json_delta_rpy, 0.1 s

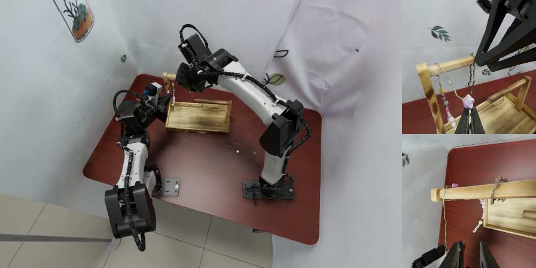R 323 118 260, 38 50 -78, -5 -83 -55, 23. L 292 170 220, 82 -56 -8, -57 -82 1, 3. Camera -198 25 862, 46 2 -89, 3 -100 -1

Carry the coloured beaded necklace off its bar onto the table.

{"right": {"position": {"x": -0.2, "y": 2.3, "z": -1.1}, "rotation": {"roll": 0.0, "pitch": 0.0, "yaw": -0.2}}, "left": {"grip": 0.00}}
